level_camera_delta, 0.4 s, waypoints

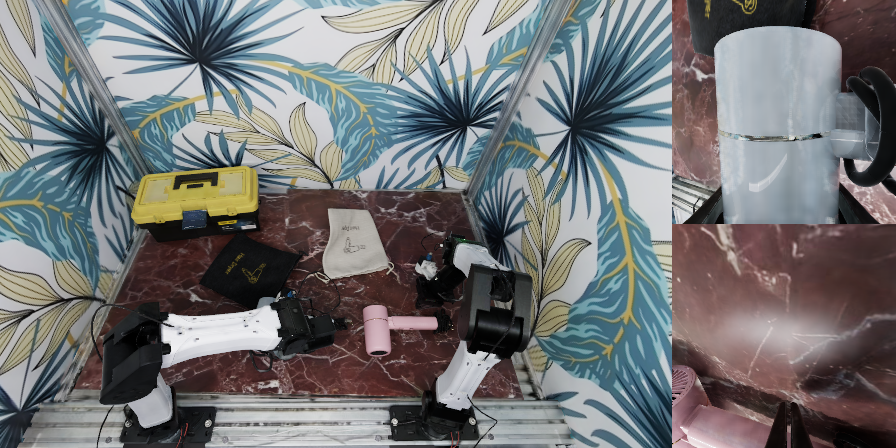R 252 859 394, -34 94 -10, 94 34 2, 0. L -160 788 280, -42 83 37, 85 50 -15, 65. Camera 886, 2 78 62, 100 -2 0

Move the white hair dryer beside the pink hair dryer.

R503501500500500498500 L489529494507486501459
